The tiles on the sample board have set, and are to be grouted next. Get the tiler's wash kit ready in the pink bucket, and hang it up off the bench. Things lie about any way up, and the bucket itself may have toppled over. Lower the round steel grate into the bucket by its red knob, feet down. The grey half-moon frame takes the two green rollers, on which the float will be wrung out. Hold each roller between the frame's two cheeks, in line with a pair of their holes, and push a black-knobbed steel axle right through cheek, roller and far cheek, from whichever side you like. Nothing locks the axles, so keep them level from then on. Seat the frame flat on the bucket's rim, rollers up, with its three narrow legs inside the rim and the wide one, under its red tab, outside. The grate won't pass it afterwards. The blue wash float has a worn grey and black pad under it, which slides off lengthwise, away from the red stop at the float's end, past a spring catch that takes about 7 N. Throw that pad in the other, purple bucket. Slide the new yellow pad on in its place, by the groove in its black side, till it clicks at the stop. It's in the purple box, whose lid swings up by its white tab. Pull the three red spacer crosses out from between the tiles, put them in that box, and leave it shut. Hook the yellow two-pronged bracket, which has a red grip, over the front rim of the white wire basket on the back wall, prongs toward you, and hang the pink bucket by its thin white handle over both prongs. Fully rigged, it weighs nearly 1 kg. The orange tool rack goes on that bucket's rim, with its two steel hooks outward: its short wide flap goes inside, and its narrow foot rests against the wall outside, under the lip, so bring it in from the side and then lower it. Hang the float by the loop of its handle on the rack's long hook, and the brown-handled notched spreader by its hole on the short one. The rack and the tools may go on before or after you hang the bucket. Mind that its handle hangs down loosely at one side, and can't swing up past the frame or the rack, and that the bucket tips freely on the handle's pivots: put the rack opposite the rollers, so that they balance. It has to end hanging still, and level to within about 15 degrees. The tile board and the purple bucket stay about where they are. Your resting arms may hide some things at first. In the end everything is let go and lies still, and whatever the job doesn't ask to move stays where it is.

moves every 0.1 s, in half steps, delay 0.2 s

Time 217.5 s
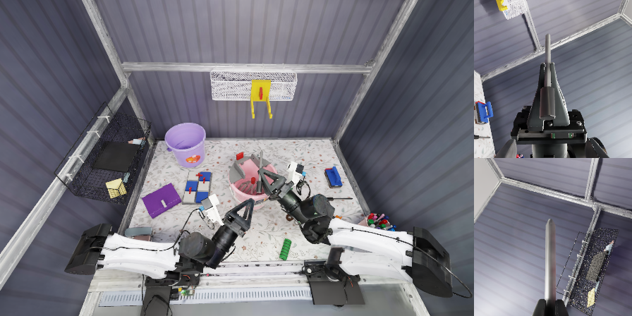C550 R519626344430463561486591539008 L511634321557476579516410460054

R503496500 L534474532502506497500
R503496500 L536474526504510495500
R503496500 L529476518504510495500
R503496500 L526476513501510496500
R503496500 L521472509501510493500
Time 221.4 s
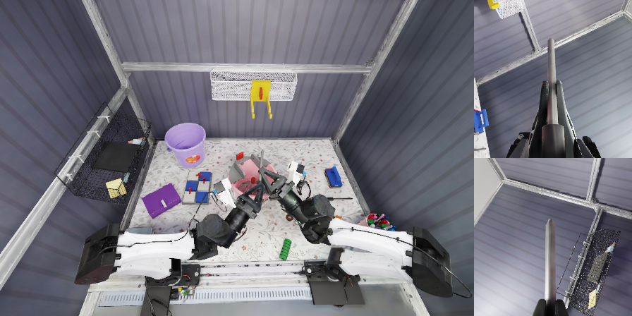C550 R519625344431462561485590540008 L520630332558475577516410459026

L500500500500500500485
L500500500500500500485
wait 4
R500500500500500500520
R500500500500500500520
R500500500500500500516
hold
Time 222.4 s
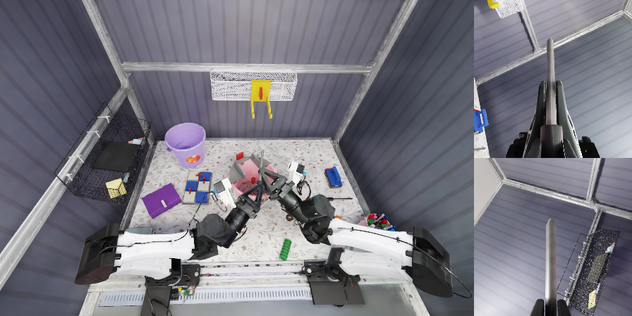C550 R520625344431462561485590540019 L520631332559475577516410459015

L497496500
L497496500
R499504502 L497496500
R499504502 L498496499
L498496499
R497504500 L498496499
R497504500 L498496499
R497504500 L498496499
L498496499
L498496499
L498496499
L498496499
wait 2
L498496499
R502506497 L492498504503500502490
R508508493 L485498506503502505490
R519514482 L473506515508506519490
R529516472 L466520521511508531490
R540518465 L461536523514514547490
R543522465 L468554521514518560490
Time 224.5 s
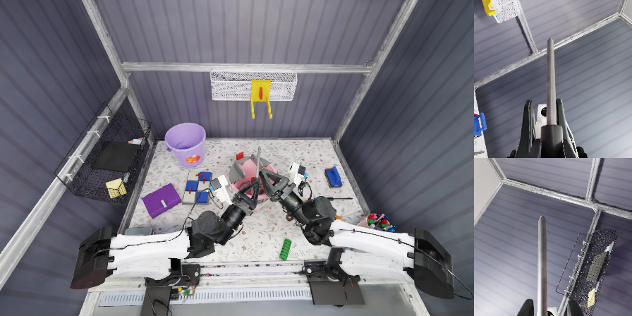C550 R522627341431462561485590540026 L514626335558473576517412456015

R540530475496502492528 L472562519514522567490
R537536486493502487528 L479564517511526570490
R531540506486502476514 L479560514510528571490
R523550523479500468500 L479548511510530569490
R517562536472498458500 L474542507512530565490
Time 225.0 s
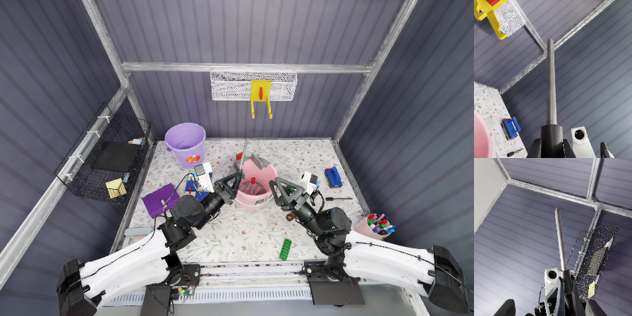C550 R530629336431462561485590540054 L503628342567482572537424447016

R512562537466494456500 L472544506512532563490
R513556533463490456500 L469548507512532563490
R515554527462488455500 L469548507510532561490
R517554524459486455500 L468552508512532560490
R518550519461486456500 L465556508511532557490
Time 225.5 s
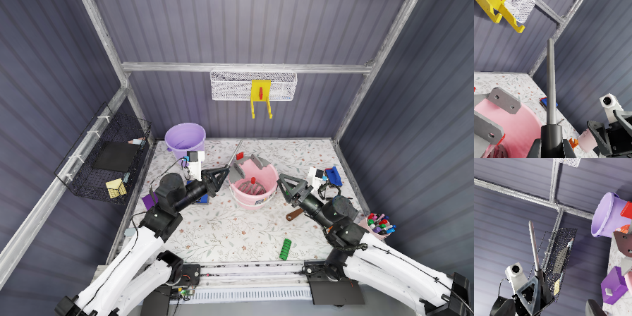C550 R537637344428488568509596526054 L492632349575504566557446438016

R518548519462486455500 L461566510511530557490
R518556519460484454500 L460568509512530555490
R521554519462486455500 L460576509513530551490
R525548517463486456500 L459582511513528548490
R526546515465488457500 L460590512513526545490
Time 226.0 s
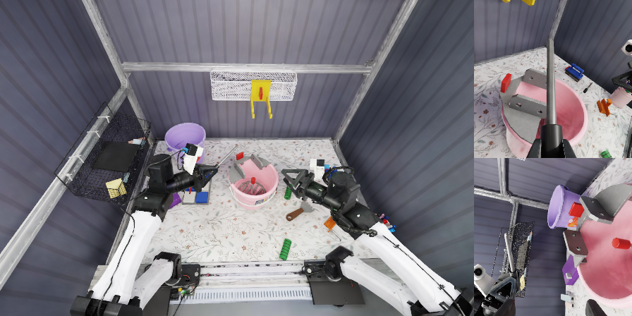C550 R543644352428524565535594504054 L481640355578526557563471428016

R529540515469488458500 L461590510512524543490
R521528506478490470500 L475566503511520531490
R524532509476490469500 L478562503509518527490
R527534514476492466500 L476564504509518525490
R533538526472494461500 L478560506506514522490
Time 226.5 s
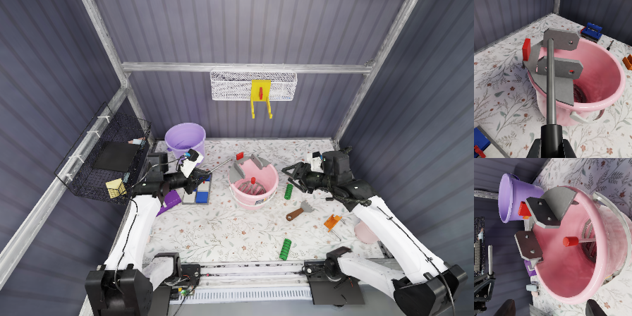C550 R547653358435555553557581487054 L473654359574543551560492420016

R537546527469494458500 L483554502502512517490
R543556526469496455500 L494538495500510510490
R547560527469496455500 L495530493496506505490
R549566525469496453500 L497528495493502502490
R550568527469496453500 L498526493490502500490
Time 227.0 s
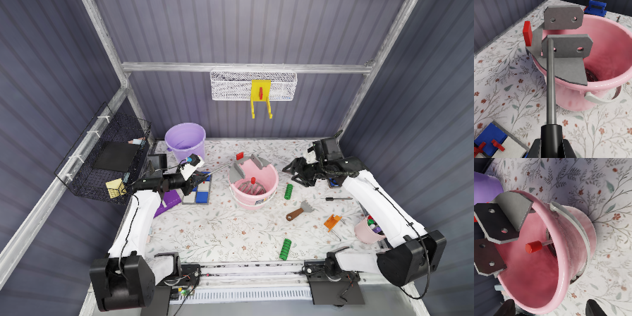C550 R552662365449577538575562476054 L470660360572548550554504416016

R550574524469498453500 L499526494490500500490
R553578524470498454500 L499526494490500500490
R544556515477500464500 L499524494491500498490
R542554515480500467500 L499524494491500498490
R541556519480500467500 L499524494490500500490
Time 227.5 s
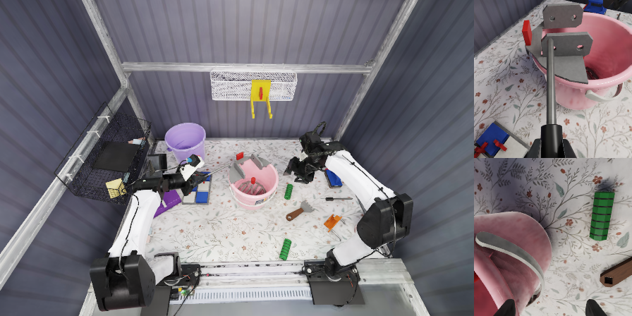C550 R558677371471594520589534469054 L469661360572548550554506416016

R536548518482500471500 L499524494490500500490
R536560518481500470500 L499524494491500498490
R536558513482498471500 L499524494491500498490
R530548513486500476500 L499524494490500500490
R528546509488500480500 L499524494491500498490
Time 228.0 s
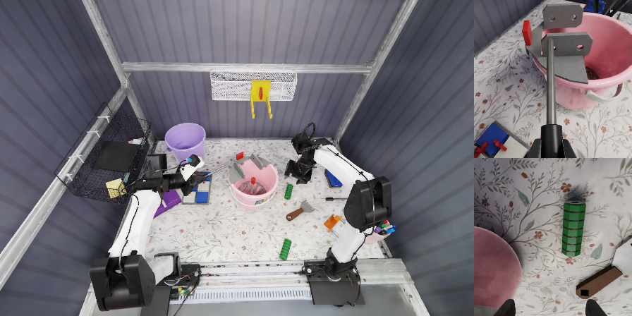C550 R563688375487599508593515467054 L469661360572548550554506416016

R523538506491500483500 L499524494490500500490
R519534508492500484500 L499526494490500500490
R518530506493500487500 L499524494491500498490
R515528504495500491500 L499524494491500498490
R513522503496500492500 L499524494490500500490
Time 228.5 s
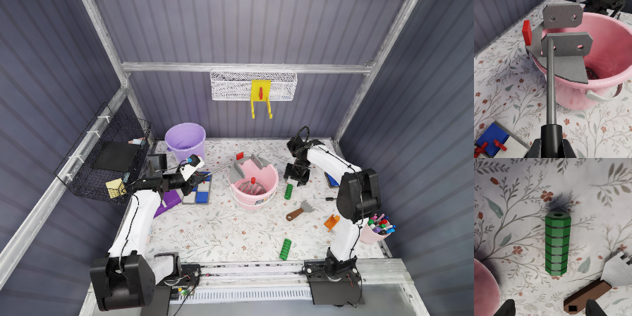C550 R565697377496600502594504467054 L469661360572548550554506416016

R512522501498502493500 L499524494490500500490
R512528497495502493500 L499524494491500498490
R513530493493502492500 L499524494491500498490
R513530490492502494500 L499526494490500500490
R513528490492502494500 L499524494490500500490
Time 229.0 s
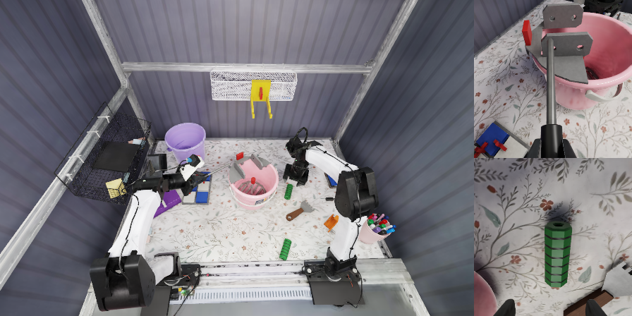C550 R566700379497600503595503468054 L469661360572548550554506416016

R513524490492502494500 L499524494491500498490
R513520490492502494500 L499526494490500500490
R513516490492502494500 L499524494491500498490
R513516490492502494500 L499524494491500498490
R513514490492502494500 L499524494490500500490
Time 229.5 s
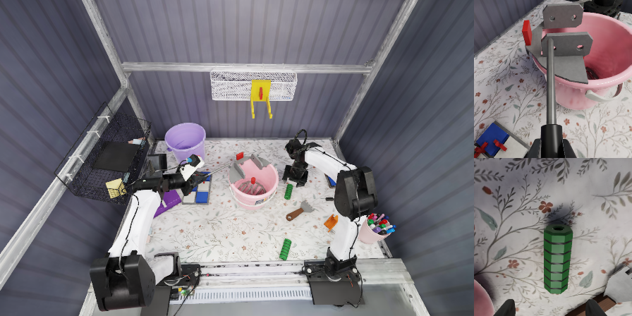C550 R566702379498600503595503468054 L469661360572548550554506416016

R511510489494502495500 L499524494490500500490
R511508489494502495500 L499524494491500498490
R510508490494502495500 L499524494491500498490
R512508491494502495500 L499524494491500498490
R512508491494502495500 L499524494490500500490
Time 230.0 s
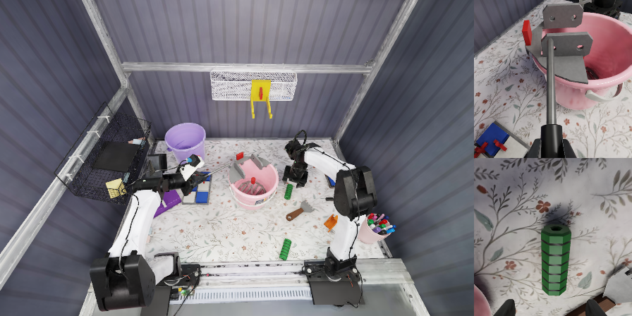C550 R566703378498600502595502468054 L469661360572548550554506416016

R512506491494502495500 L499524494490500500490
R512506491494502495500 L499522494491500498490
R509508492494502495500 L499522494491500498490
R511506493495502496500 L499522494491500498490
R511506493495502496500 L499520494491500498490
R511506493495502496500 L499520494491500498490
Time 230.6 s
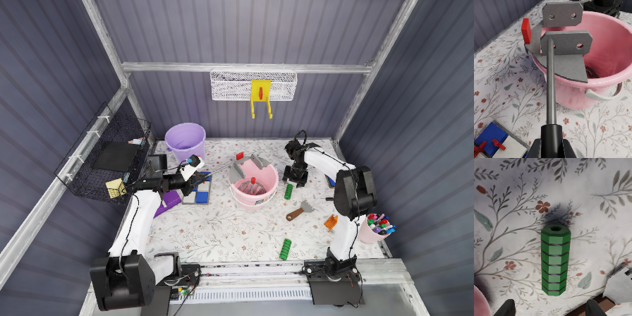C550 R566703378498600502595502468054 L469661360572549549554505416016

R509506492495502496500 L501516496493500499490
R510506490494502495500 L501512496494500498490
R510506490494502495500 L500512497
R510506490494502495500 L501512496494500498490
R511506493495502496500 L500512497
R511506493495502496500 L500512497
R508506493495502496500 L501510496
R508506493 L501510496
R508506493 L501512496
R508506493 L501512496
R508506493 L501510496
R508504493 L501510496
R508502493 L500510497
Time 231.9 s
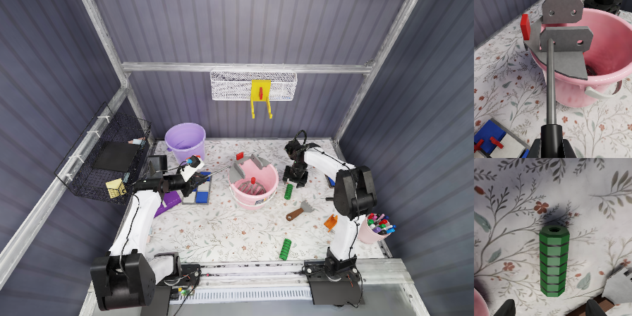C550 R566703378499600502595501468054 L469663360572549549554504416016

R507502495 L500508497
R507502495 L500508497
R507502495 L502508497
R507502495 L502508497
R507502495 L502510497
R507502495 L502508497
R507502495 L502508497
R507502495 L502508497
R505502497 L502508497
R502502497 L502508497
L502508497
L501508496
L502506497
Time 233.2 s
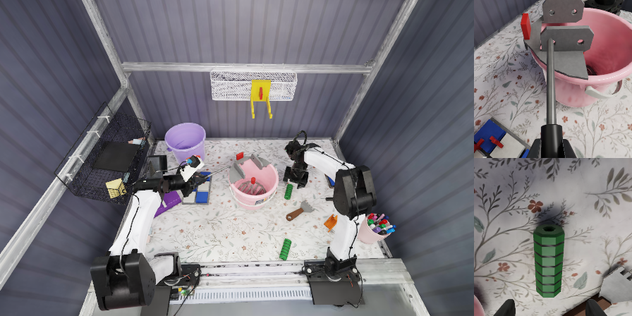C550 R567704378500600500595500467054 L469663360572549549554503416016

L502502497
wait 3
R497506500
R497512500
R494530501
R493546499
R490556500
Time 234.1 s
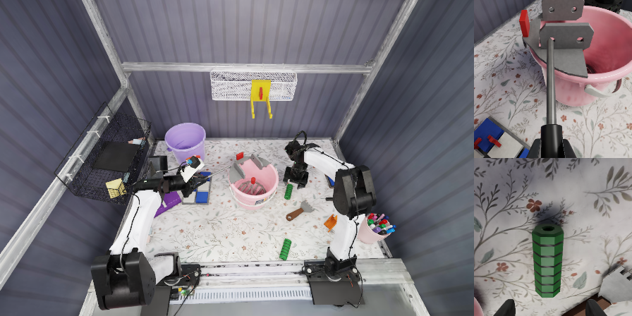C550 R567704377500600499594499467054 L469664360572550548554502416016

R491552505
R491538508
R491528511
R493524509
R492524507
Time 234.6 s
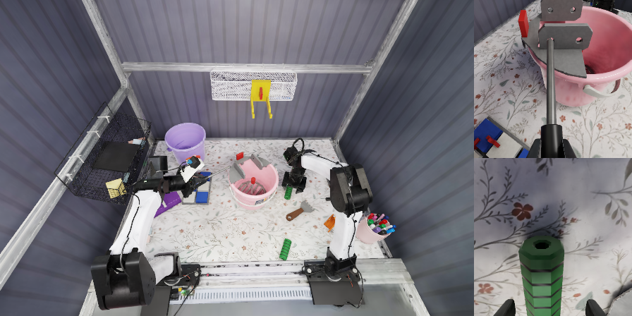C550 R568713377501600498594498467054 L469664359573550548554502416016

R495520503
R493520502
R493518502
R493518502
R494516501
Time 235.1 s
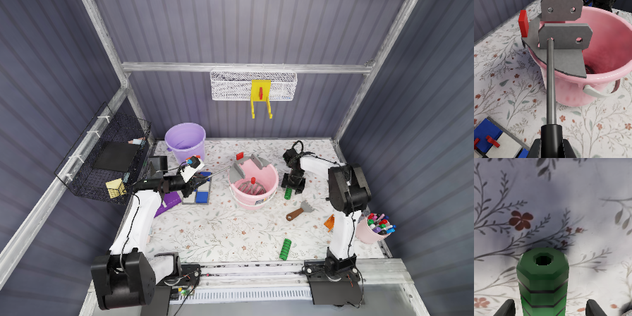C550 R567717377501600499594499466054 L469664359573550548554502416016

R494514501
R494510501
R494508501
R494506501
R496506499
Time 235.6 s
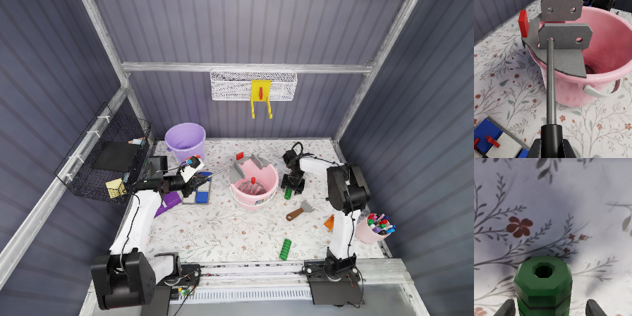C550 R567719377501600499594499466054 L469664359573550548554502416016

R496506499
R496506499
R494506498
R494506498
R496504499
R496502499
R496502499
R496502499
R496502499
R496502499499500502460 L499510502502500501490
R496502499499500502460 L499522504503500502490
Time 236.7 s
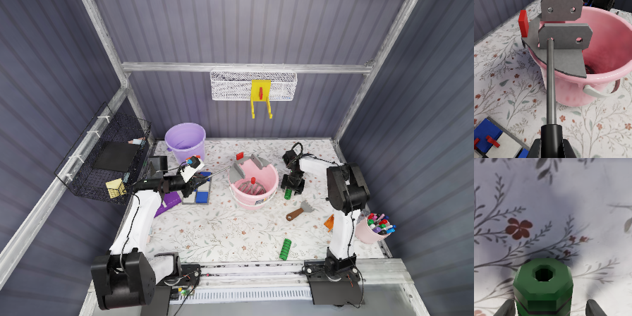C550 R567719378501600499594499466054 L469664359573550548554502416016

R494488501502500501466 L501532506
R492472507504500501471 L500532510506500502490
R492450507506500502471 L497518510506500502490
R492430507506500502471 L497506510506500502490
R495402509508502506490 L497496510509500502490
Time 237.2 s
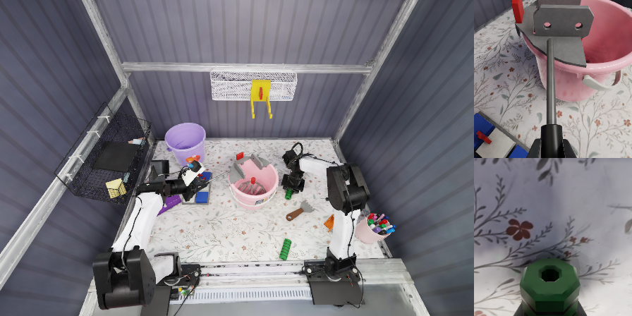C550 R567719377501600499594499466030 L469671358573551546554498416016

R497380510514506508490 L498494509509500502490
R497392508513506510490 L499494507506500502490
R496392502513508513490 L499494507506500502490
R494392498513512515490 L498492506506500502490
R494390498514514518490 L497492508506500502490
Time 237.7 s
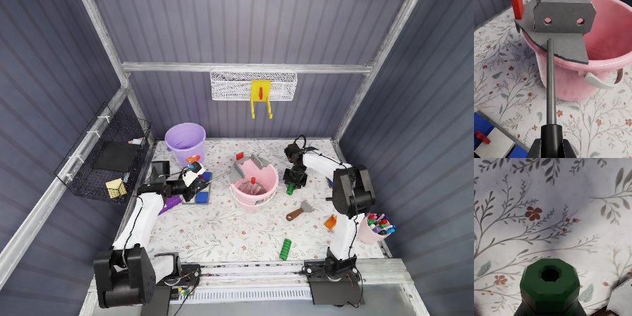C550 R567706378499600502593502465030 L469671359573551546554499416016

R490378500518518522490 L497494508506500502490
R486374502521520524490 L498492506506500502490
R484376498522520527490 L499492507506500502490
R477378497523522529490 L499492507506500502490
R470378497525522530490 L498492506506500502490
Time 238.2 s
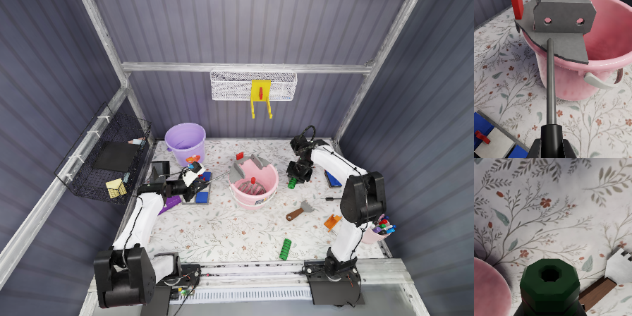C550 R566691377492599509590511457030 L469671359573551546554499416016

R467386497523522529490 L497494508506500502490
R457386499525522530490 L497492508506500502490
R448386502528524532490 L499492507506500502490
R448396502527520531490 L499492507506500502490
R438398505530522533490 L499492507506500502490
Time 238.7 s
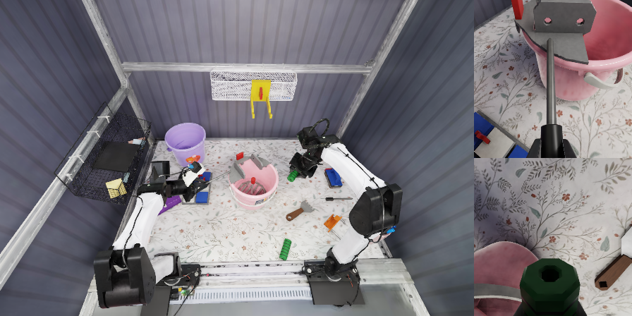C550 R561674377481596522579528446030 L469671359573551546554499416016

R429398510533524536490 L497492508506500502490
R433406511531520532490 L497494508506500502490
R426412513531522532490 L497492508506500502490
R422418518531524532490 L499492507506500502490
R423424521532524530490 L499492507506500502490
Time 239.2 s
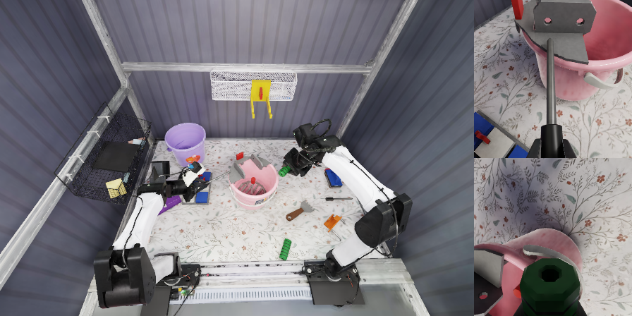C550 R551665375472590533569543441030 L469671359573551546554499416016

R417430524532522530490 L498492506506500502490
R418438527531524529490 L497492508506500502490
R418446530529524528490 L497492508506500502490
R414456532527522527490 L498492506506500502490
R418466537524520524490 L499494507506500502490
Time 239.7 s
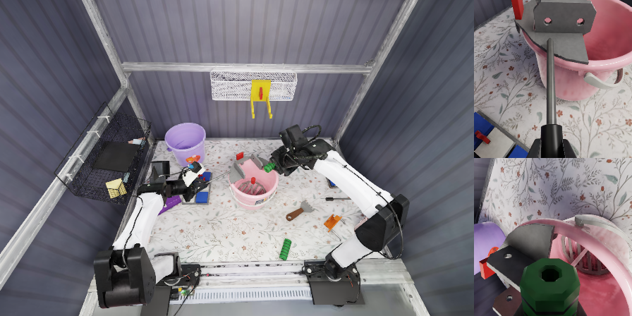C550 R535659376465582545556557439030 L469671359573551546554499416016

R422476538521518522490 L499494507506500502490
R448474533518514516490 L498492506506500502490
R455466531518512516490 L498494506506500502490
R459464526516510515490 L498494506506500502490
R453468524517506514490 L498494506506500502490
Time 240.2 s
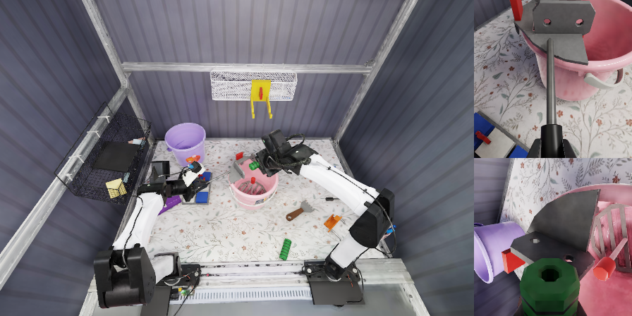C550 R522660379464577553546564439030 L469671359573551546554499416016

R456468521516504512490 L498494506506500502490
R462470519513504513490 L498494506506500502490
R466472517511502511490 L499494504
R468474515511502511490 L499496504
R469476514510502510490 L498496503
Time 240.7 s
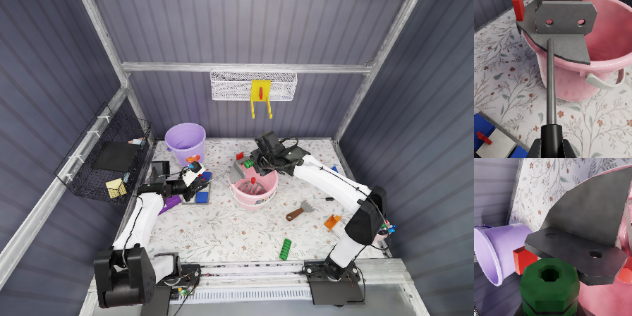C550 R516660381464573557542568440030 L469670359573550547554500416016

R475480509507500508490 L499496502
R481484505505500507490
R485484503503498505490
R485484503503498505490 L499496502
R485484503503498505490 L499496502
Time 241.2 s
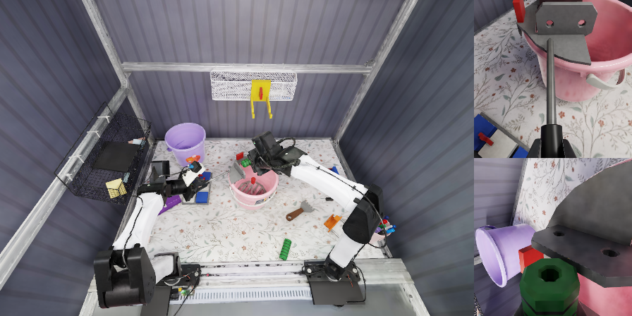C550 R514660382464572559540569440030 L469670359573550547554501416016

R486484502503498505490 L499496502
R486484502505498504490
R486484502505498504490 L499498502
R486486502503498505490
R486486502503498505490
R486484502503498505490
R486484502503498505490
R486484502503498505490
R486484502503498505490
R486484502503498505490
R488486503503496505490
R490486503505498504490
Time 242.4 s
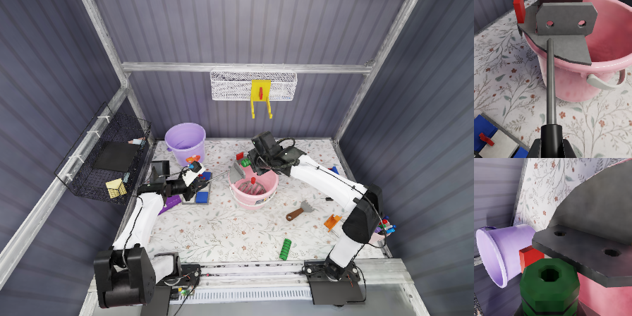C550 R514660382464572559540569440030 L469670359573550547554501416016

R493486502505498504490
R493486502505498504490
R493486502505498504490
R495484503505498504490
R496482505505498504490
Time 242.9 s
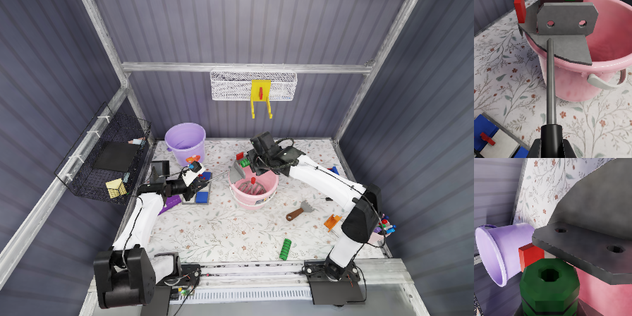C550 R513661382464572559540569440030 L469670359572550547554502416016

R496482505505498504490
R496482505505498504490
R496482505505498504490
R496482505505498504490
R499484504505500504490
R499488504
R500490503
R500490503
R500490503
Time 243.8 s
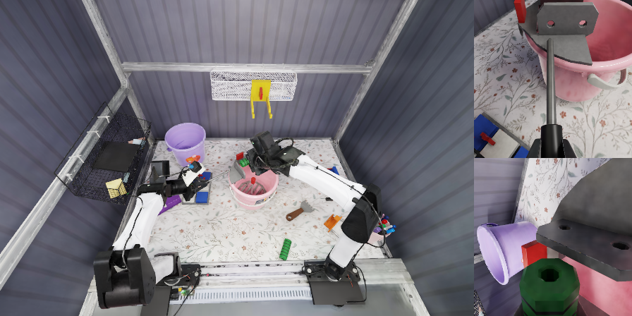C550 R512660382463572559540570440030 L469670359572550548554502416016

R500492503 L506498499
R499494504 L511500499
R499498507 L508500499
R499502512503498502490 L508502499
R496512515 L506506499
R495522516 L506508499
R493534515 L509508502
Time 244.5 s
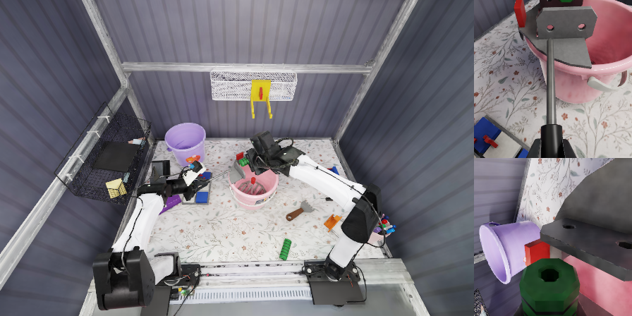C550 R512659382462570560539571441030 L470669360572550548554504416016

R496540515 L512508501
R499546514 L515508504495498496490
R503550512 L513508505495498496490
R505550509496500492490 L509510505494498498490
R509556507495500491490 L509512505494498498490
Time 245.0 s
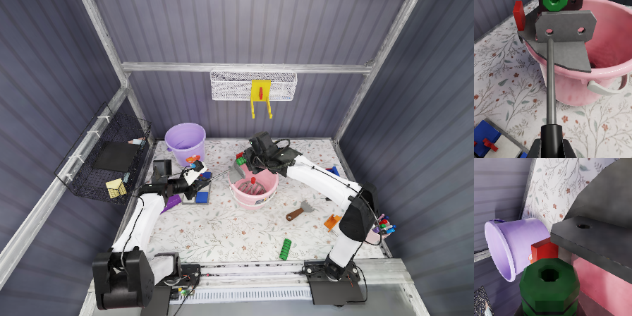C550 R509660385458567561537574444030 L471669360572549549554505416016

R512562507493500489490 L511514506494498498490
R515564504491500488490 L511514506494498498490
R515568504490500487490 L511516506491498498490
R516574502488500486490 L511516506491498498490
R519574502488502483490 L511518506491498498490
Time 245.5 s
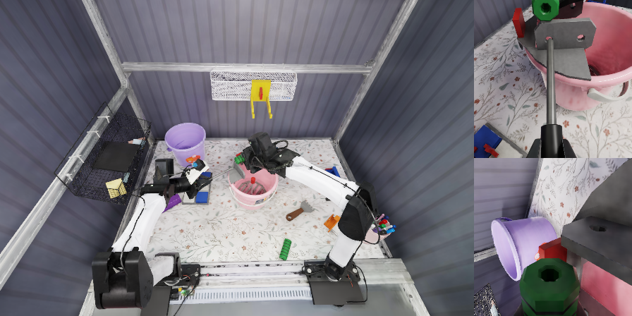C550 R507660387456564563535577446030 L473668361572548550554506416016

R521576499488502483490 L511516506491498498490
R524576496486502482490 L508514506493498499490
R525576494486502482490 L506516505493498499490
R526576493485502480490 L505514504494498498490
R526576493485502480490 L505514504494498498490
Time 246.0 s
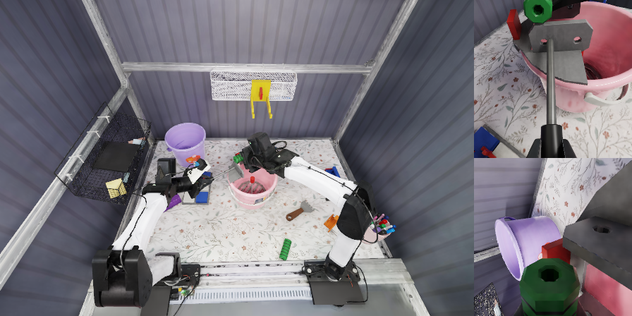C550 R505660388455562564534578447030 L474668362572549549554505416016

R528576494485502480490 L505514504494500498490
R528576494485502480490 L504516501493500499490
R526576493485502480490 L504516501491500498490
R526576493485502480490 L504516501493500499490
R526576493485502480490 L504514501493500499490
R526576493485502480490 L504514501493500499490
R526576493485502480490 L504514501493500499490
R527574491483502479490 L504514501493500499490
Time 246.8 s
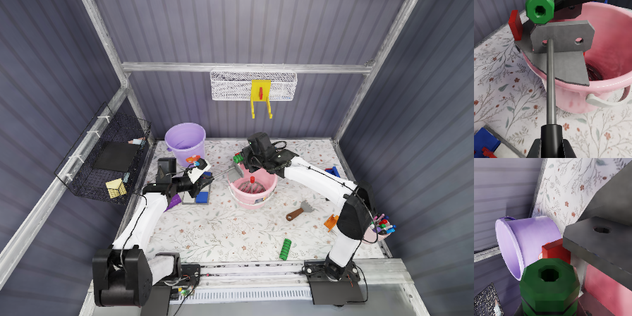C550 R505660388455562564534578448030 L474668362572549550554505416016

R527570491483502479490 L503514500493500499490
R529570489483502479490 L503514500493500499490
R530570488482502478490 L503512500494500498490
R530570488482502478490 L503510500
R531570486482502478490 L503510500
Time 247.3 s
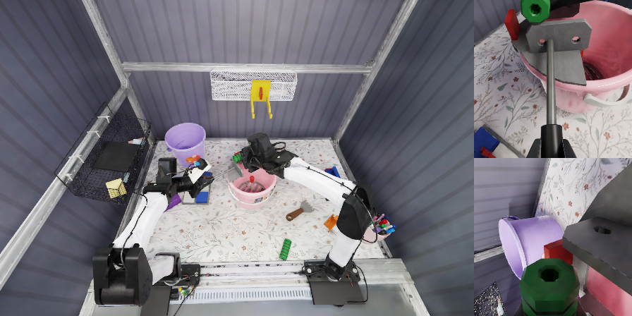C550 R505660389453560565532580449030 L474669362572549549554504416016

R531570486482502478490 L503510500
R531570486482502478490 L503510500
R531570486482502478490 L503508500
R531570486483502476490 L504508498
R530570485483502476490 L502504497
R530570485483502476490 L502504497
R531570486483502476490 L502504497
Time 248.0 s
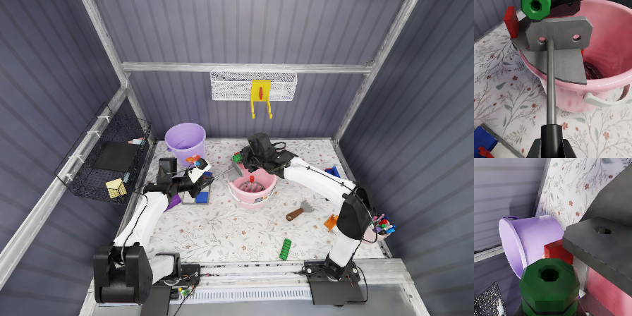C550 R505660389453560565532580449030 L474669363572549549555503416016

R531570486483502476490 L501504498
R531570486483502476490 L501504498
R531570486483502476490 L501504498
R530570485483502476490 L501504498
R532570485481502475490 L501504498
R531570483481502475490 L501504498
R532570485481502475490 L501504498
R532570485481502475490
R532570485481502475490
R532570485481502475490
R500500500500500500490 L500500500
hold
hold
R503504500
R503504500
hold
R500502500
R500500500500500500490
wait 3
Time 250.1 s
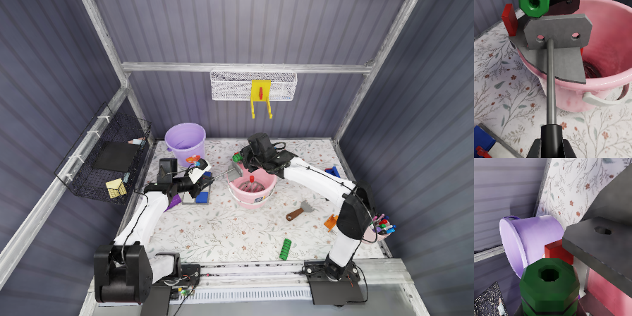C550 R505660389453560565532580449030 L475670362572550548554502416016

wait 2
R501500498
R504498495
R507496491
R511494486501500498490
R519492476501500496490
R525490469
R521490473501500493490
R523488474502502494490
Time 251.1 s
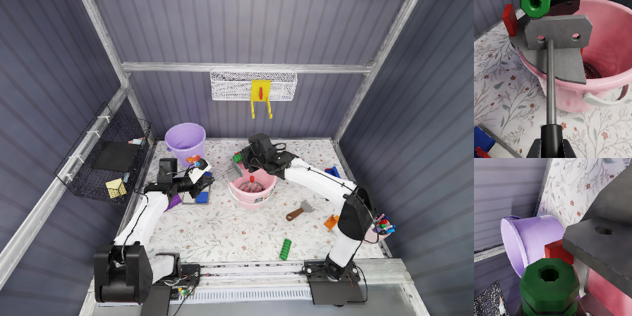C550 R506660388453559565531581450030 L475670362573549548554502416016

R523488477502502494490
R526486477505502494490
R524486476502502494490
R525484474503502492490
R524482476502502494490
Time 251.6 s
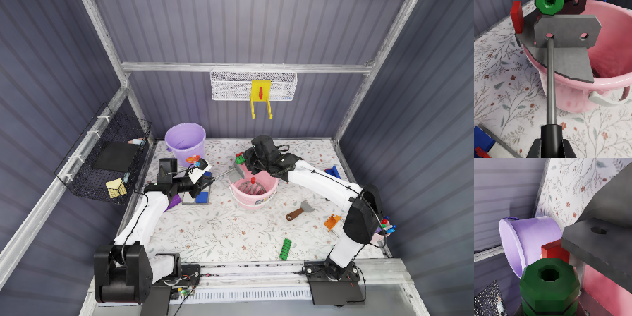C550 R508660386454559566532580450030 L475670362573549548554502416016

R523482477502502494490
R511460483508500503490
R498430496516500512490
R493420502520500516490
R492416504520500516490
